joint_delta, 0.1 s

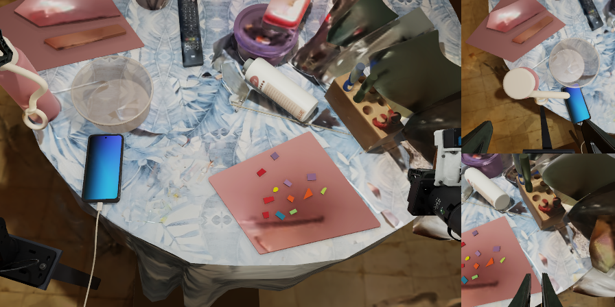R joints 13 68 56 -33 -4 -3, 334 -310 201, 67 24 -71, 31 -95 -2, 13. L joints 12 77 99 -85 6 10, 273 442 313, 47 0 -88, 0 -100 0, 92. Camera -2 -6 856, 38 4 -92, 28 -96 8

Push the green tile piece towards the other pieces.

R564544396694517522489
